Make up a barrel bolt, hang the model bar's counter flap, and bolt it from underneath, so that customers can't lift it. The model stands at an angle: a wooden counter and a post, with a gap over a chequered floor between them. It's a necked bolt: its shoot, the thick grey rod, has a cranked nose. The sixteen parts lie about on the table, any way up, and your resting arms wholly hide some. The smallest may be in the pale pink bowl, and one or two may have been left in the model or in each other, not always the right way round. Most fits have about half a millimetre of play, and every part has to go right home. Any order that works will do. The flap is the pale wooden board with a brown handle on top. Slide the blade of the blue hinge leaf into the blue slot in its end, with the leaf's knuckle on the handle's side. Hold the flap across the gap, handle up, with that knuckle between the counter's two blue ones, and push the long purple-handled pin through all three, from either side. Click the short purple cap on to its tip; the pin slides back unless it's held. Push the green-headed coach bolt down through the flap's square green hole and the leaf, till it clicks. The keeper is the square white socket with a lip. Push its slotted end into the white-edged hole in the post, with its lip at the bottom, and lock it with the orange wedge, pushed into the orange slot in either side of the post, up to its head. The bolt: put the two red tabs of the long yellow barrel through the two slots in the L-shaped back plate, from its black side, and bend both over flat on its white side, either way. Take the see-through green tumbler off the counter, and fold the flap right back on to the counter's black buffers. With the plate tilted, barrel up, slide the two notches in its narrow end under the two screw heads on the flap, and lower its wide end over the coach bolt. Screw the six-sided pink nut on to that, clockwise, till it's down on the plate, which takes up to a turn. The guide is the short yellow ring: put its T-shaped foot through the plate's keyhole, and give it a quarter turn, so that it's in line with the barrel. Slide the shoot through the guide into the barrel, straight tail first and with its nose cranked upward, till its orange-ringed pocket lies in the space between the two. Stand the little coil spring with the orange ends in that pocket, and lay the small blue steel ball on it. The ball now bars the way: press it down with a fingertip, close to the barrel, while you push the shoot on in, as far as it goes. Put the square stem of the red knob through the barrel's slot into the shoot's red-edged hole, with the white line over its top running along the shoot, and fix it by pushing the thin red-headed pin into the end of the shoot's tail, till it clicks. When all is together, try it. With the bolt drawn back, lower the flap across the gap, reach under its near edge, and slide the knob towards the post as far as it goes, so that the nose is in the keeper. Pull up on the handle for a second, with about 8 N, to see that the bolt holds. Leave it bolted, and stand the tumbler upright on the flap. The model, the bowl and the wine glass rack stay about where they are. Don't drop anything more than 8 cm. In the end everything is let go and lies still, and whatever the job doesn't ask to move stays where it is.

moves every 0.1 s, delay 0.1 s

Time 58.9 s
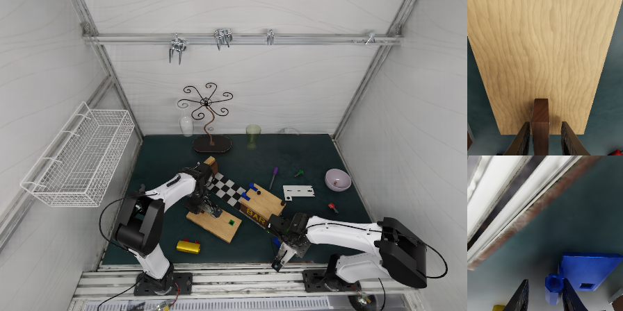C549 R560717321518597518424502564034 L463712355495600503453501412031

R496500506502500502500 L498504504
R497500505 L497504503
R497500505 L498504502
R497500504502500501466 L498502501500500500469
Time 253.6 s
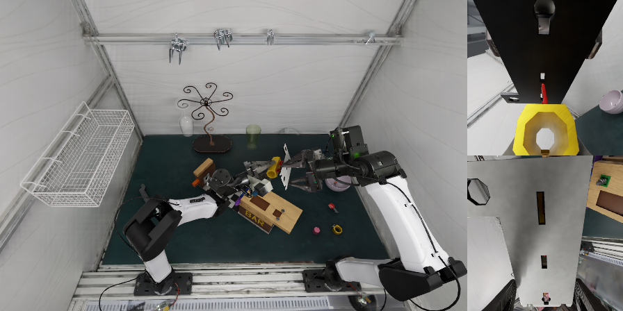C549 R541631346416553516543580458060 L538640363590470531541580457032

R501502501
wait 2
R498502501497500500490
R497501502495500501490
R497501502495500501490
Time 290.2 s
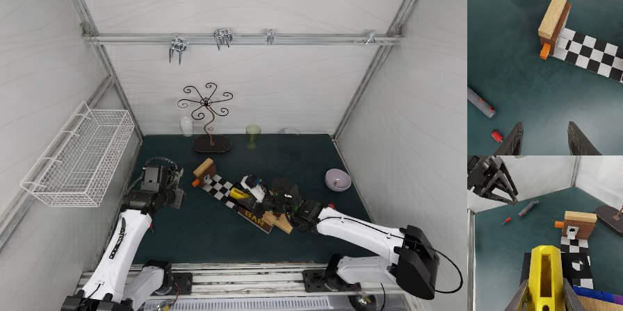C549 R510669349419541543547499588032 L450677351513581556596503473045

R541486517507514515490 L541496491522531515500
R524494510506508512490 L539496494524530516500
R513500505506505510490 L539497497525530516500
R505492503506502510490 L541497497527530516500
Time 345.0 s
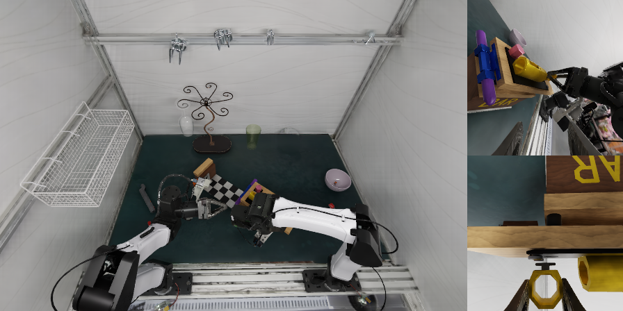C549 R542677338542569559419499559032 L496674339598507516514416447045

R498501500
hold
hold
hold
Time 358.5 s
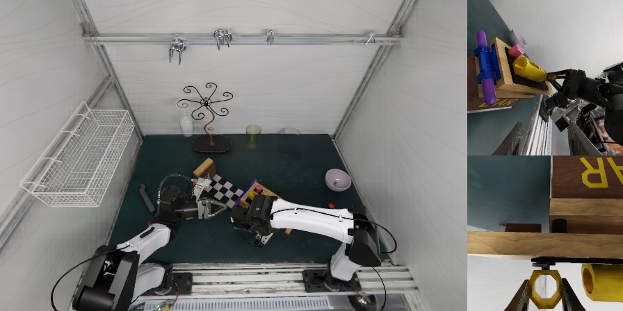C549 R543679338543569558419502558032 L496674339598507516514416447045

R495494503502501504490
R495494503502500503490
R495494503503500503490
R496494503503500503490
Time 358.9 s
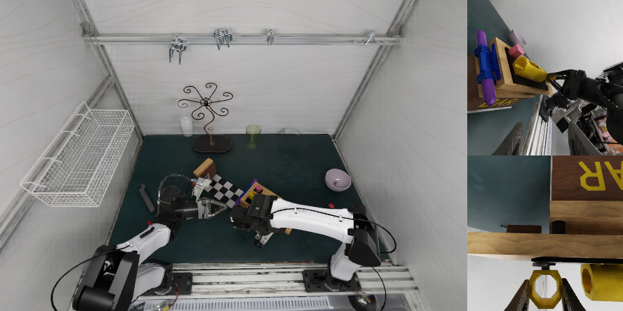C549 R543679337543570557419502558032 L496674339598507516514416447045

R496494503503500504490
R497494504503500503490
R497495503503500502490
R498495503503500502490
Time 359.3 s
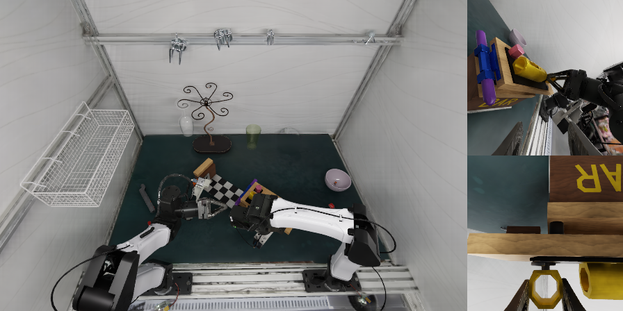C549 R542679337542571557419501559032 L496674339598507516514416447045

R500495503
R502496503
R502496503
R501496502
R501496502
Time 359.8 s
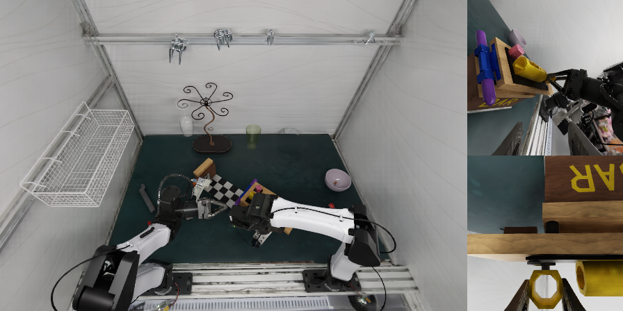C549 R541678338541571557420499559032 L496674339598507516514416447045

R501497502
R502497501
R501498500
R501498500
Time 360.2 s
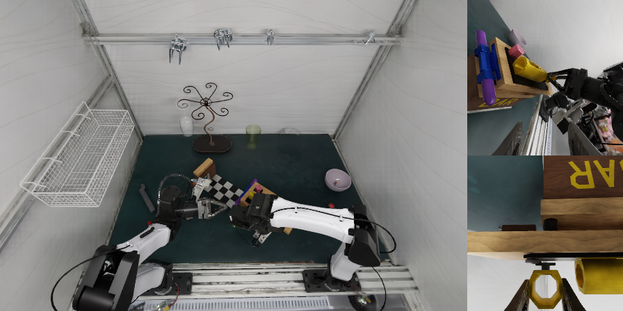C549 R541678338541570558419498559032 L496674339598507516514416447045

hold
hold
hold
hold
hold
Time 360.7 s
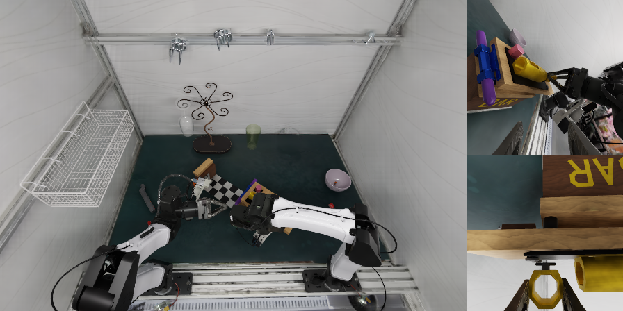C549 R541678338541570559419497559032 L496674339598507516514416447045

hold
R501502500
R501504501500499499490
R501504501
R501504501
R501504500
R501505500
R501504500
R501503500
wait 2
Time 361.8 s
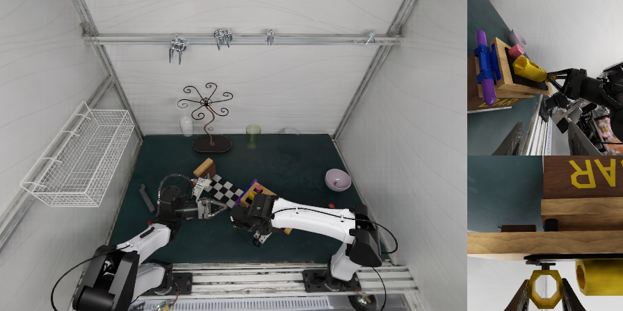C549 R542678338541570559419498559032 L496674339598507516514416447045

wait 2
R500501500
R500502500
R500503500
R500504500
R499503500
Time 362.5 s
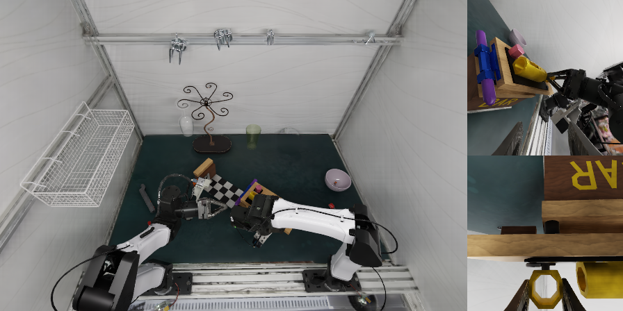C549 R542679338541570559419498558032 L496674339598507516514416447045

R500502500
hold
hold
hold
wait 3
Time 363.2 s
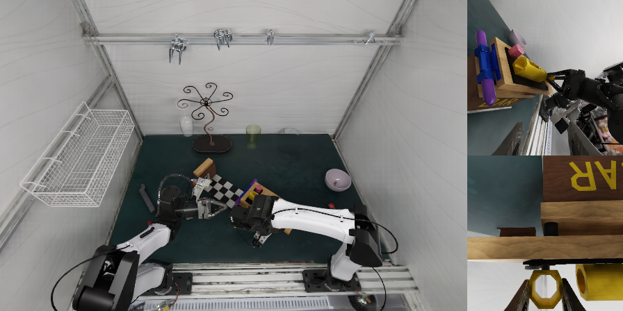C549 R542679338541570559419498558032 L496674339598507516514416447045

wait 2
R500502500
R500503500
R500504500
R500505500
R500504499
R500503499
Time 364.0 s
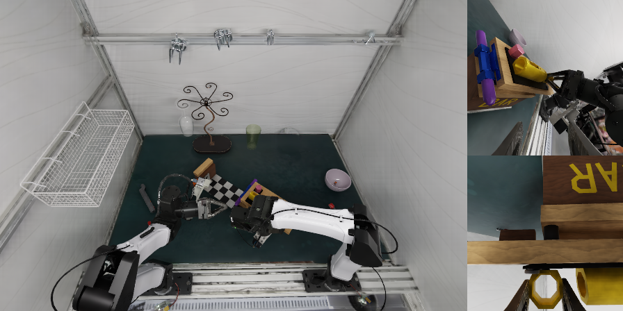C549 R542680338541570559419498558032 L496674339598507516514416447045

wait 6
R500501500
R500500500
R500500500500500500514
R500500500500500500510
R500500500500500500508
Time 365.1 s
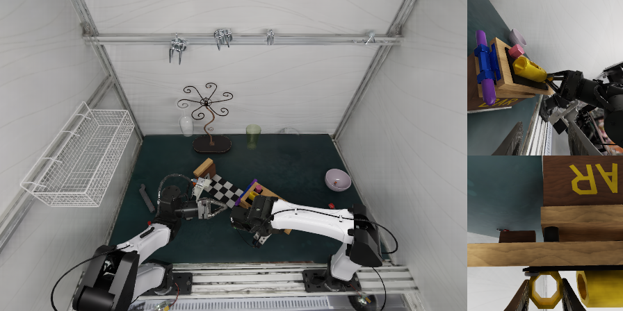C549 R542681338541570559419498558037 L496674339598507516514416447045

hold
hold
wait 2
R496494495
R492487489499500501500
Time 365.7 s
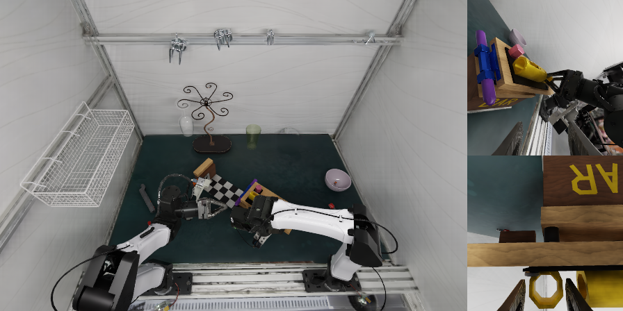C549 R542681338541570559419498558041 L496674339598507516514416447045

R492484490493500505500
R493484491488500509500
R501487494481500511500
R505487496476499515500
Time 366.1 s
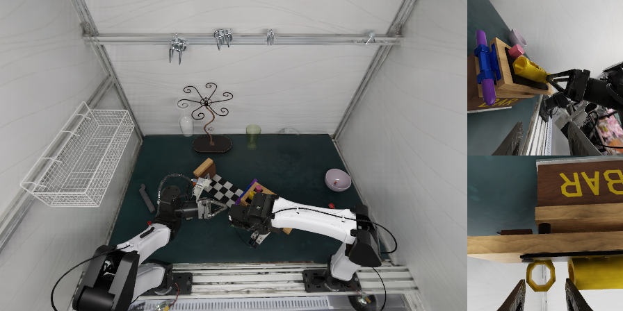C549 R539678337537575555419496559041 L496674339598507516514416447045

R504487497474498519500
R499489497473496521500
R493493497473495523500
R490496498473494524500
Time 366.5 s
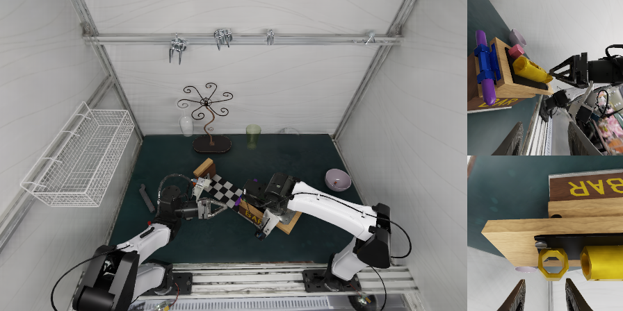C549 R544675338528590533423501563041 L496674339598507516514416447045

R488497499473494525500
R487495499474494527500
R485493497482494522500
R484494496489493515500
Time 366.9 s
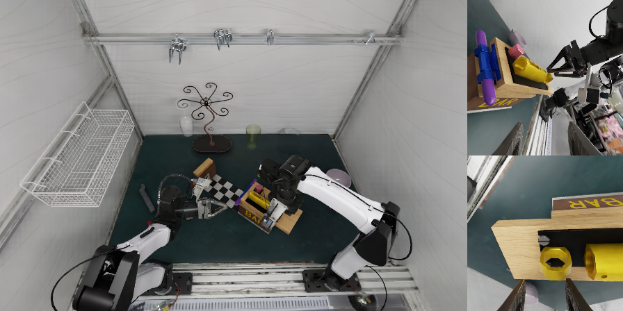C549 R546675340511599507424504565041 L496674339598507516514416447045

R484494495495493510500
R486494497498495508500
R489495498499497506500
R490495499500498505500
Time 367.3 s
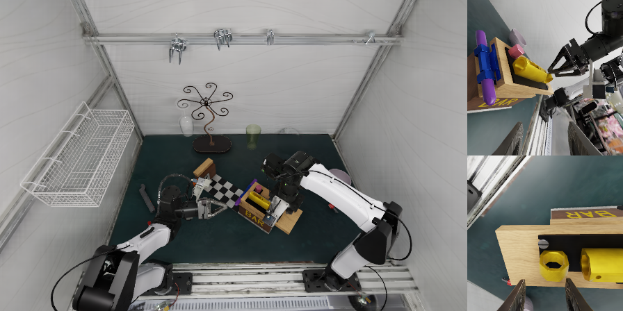C549 R544675339504600500421503561041 L496674339598507516514416447045

R491496500500498504500
R493497501500499503500
R496499501
R497501501
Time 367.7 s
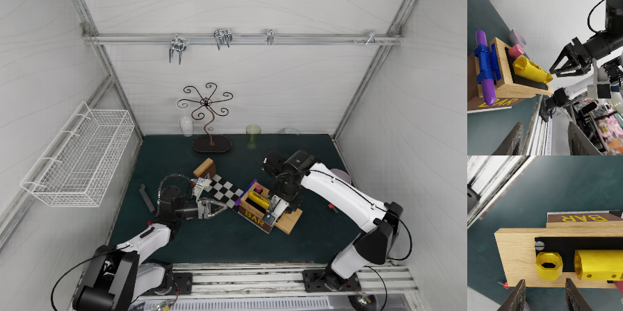C549 R543673339500600500420500560041 L496674339598507516514416447045

R499501501
hold
hold
hold
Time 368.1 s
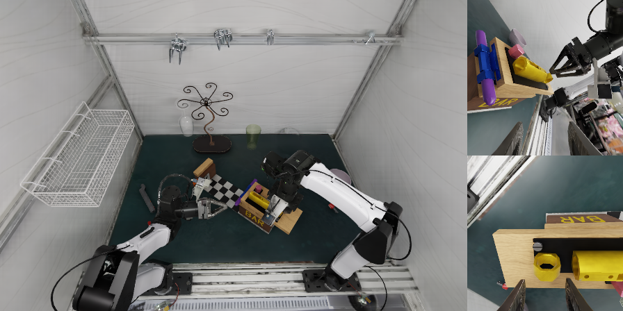C549 R542674339499600500420500560041 L496674339598507516514416447045

hold
R499505499501502499500
R497510499500505499500
R498515498500505499500
R501518499500505498500
R502519499500504498500
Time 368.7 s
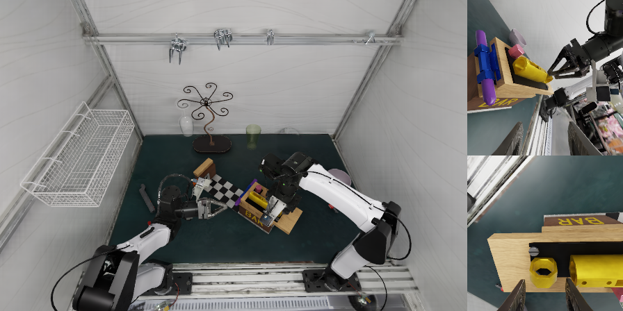C549 R541676339499600500421499561041 L496674339598507516514416447045

R502517500501503499500
R502512500501503499500
R502506500
R503501500
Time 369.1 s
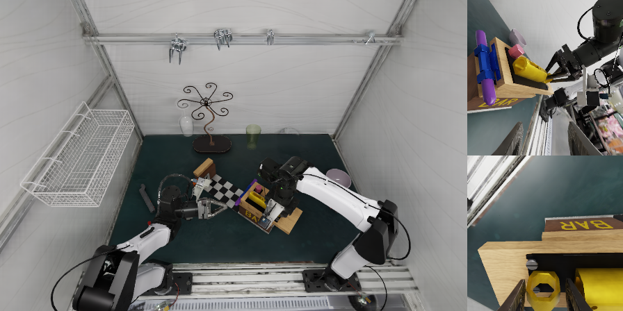C549 R541680338500600499422500562041 L496674339598507516514416447045

R504501499
R504501499
R504501499
R504501499501502499460
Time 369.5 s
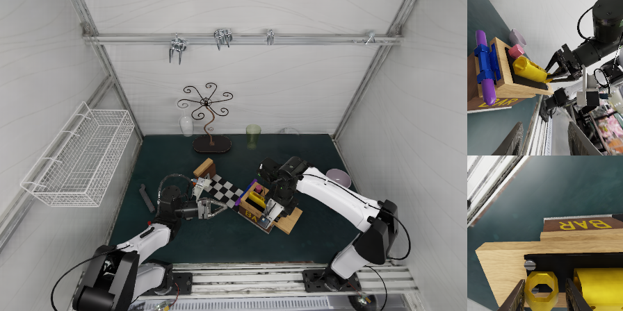C549 R541681339500600499422500563041 L496674339598507516514416447045

R503500499501501499460
R501499501501501500469
R501499501501500500469
R501499501501500500469
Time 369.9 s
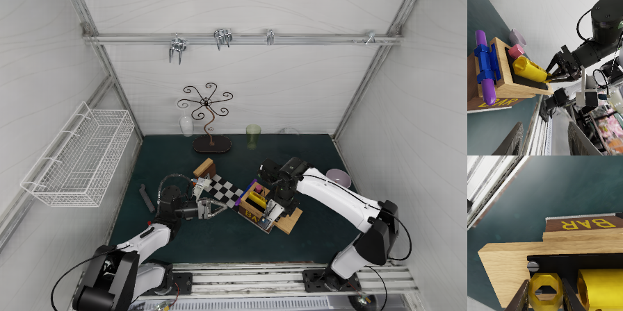C549 R541681338501600499423501564032 L496674339598507516514416447045

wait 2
R501500501500513501490
R501500501500525502490
R501500502500535502490
R501500502500541501490
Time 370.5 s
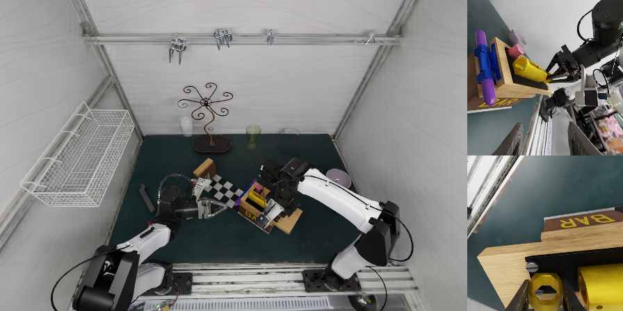C549 R541681338500600500431500573032 L496674339598507516514416447045

R501500501500543501490
R501500501500545501490
R502500502500546501490
R502500502499546500490
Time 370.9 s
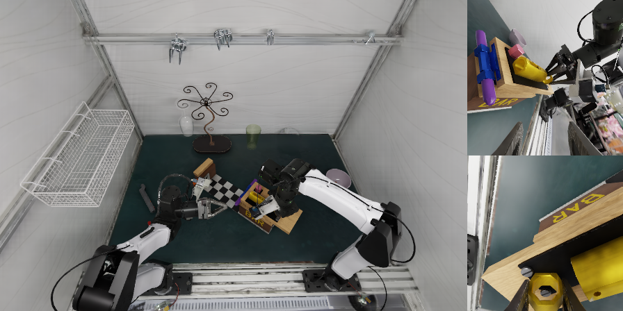C549 R541681339499600501465498594032 L496674339598507516514416447045

R502500501499546500490
R502500501499546500490
R503500501499546500490
R503500500499546500490
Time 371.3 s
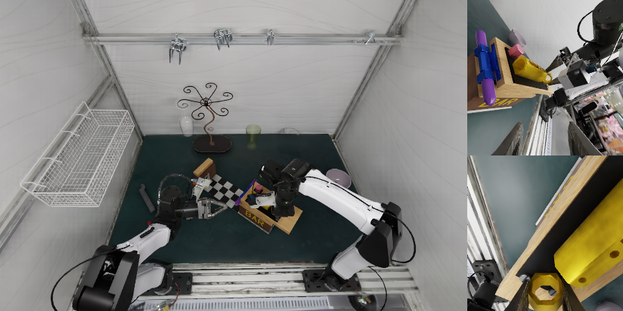C549 R542681339500600502508498600032 L496674339598507516514416447045

R502500500499546500490
R502500500499546500490
R502500500499534500490
R502500499499521500490
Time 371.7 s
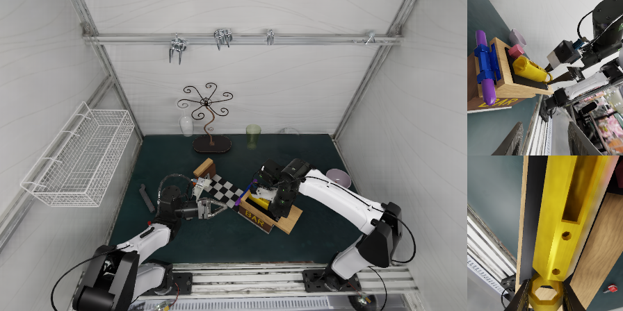C549 R542681340500600502548499588032 L496674339598507516514416447045

R502500499499511500490
R502500499499506500490
R502500499499503499490
R502500499
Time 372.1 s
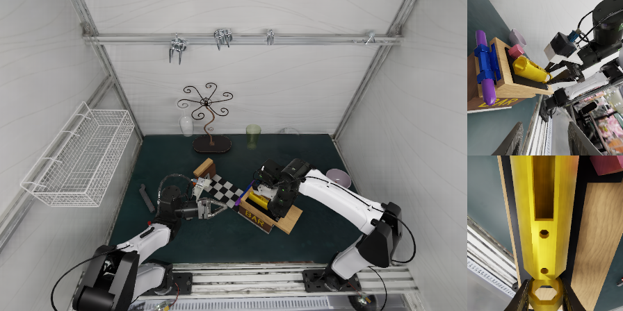C549 R542681340500600502559499581032 L496674339598507516514416447045

R502500499
R502500499
R502500499
hold
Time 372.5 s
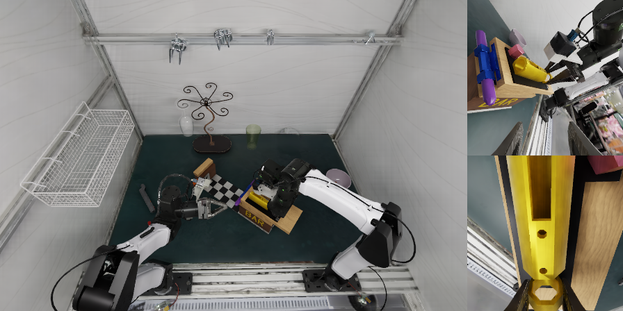C549 R542681340500600502560499580032 L496674339598507516514416447045

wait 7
R500500499 L478510507498489508500
R500500500500500500490 L457521514496479516500
L439529519494470522495
L434538520491468526495
R500500500500500500514 L434548516487468527500
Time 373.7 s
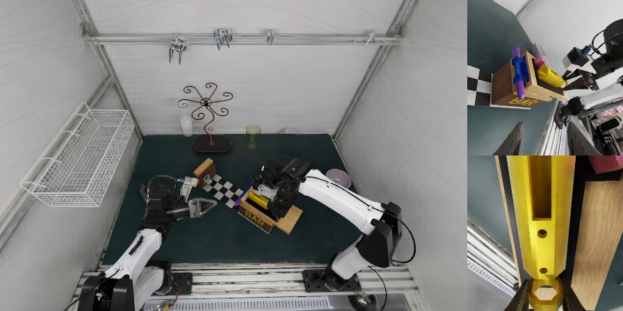C549 R542681340500600501560499580032 L483676344591518538536420452042

R500500500500500500508 L433551513485468528500
R500493500500500500507 L432548511487468528500
R496485504 L430542512489468528500
R493478507503500503500 L428539514490467529500
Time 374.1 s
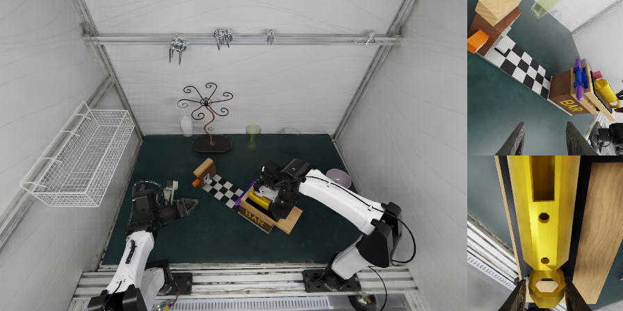C549 R544680338503600499560499580040 L462689350565544562567429480041

R494477507503500503500 L425536515491466529500
R495487505 L423535516492466529500
R496496504 L420535517492465529500
R495502504 L419533518493464530500
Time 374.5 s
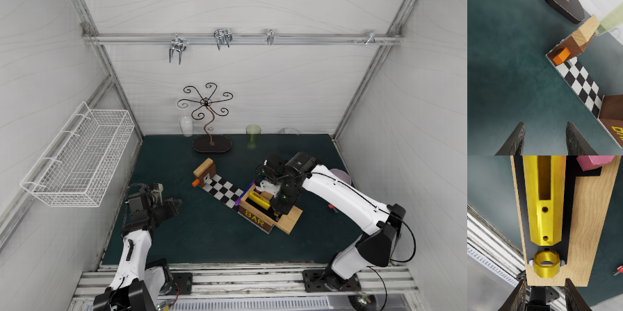C549 R544673339501600501560499580040 L441700354529563572585448512041

R494503506 L418531517494463531500
R492502507 L415527517495462531500
R493502507502500502500 L414523517497461531500
R493501507502500502500 L435510513500471523500
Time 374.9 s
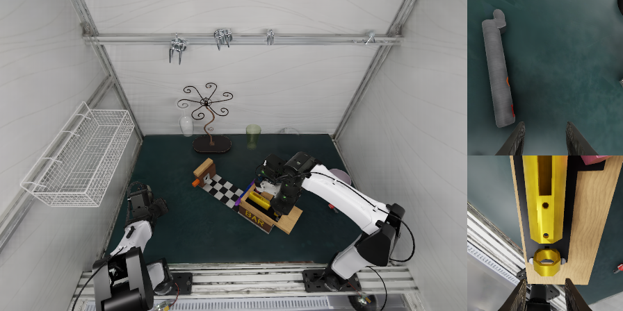C549 R544673338502600500560499580040 L419713358487574566587476544041

R495500506 L458496509504481516500
R496499504 L478492503504489509500
R498499502 L486491502504493506500
L491495501503495503500
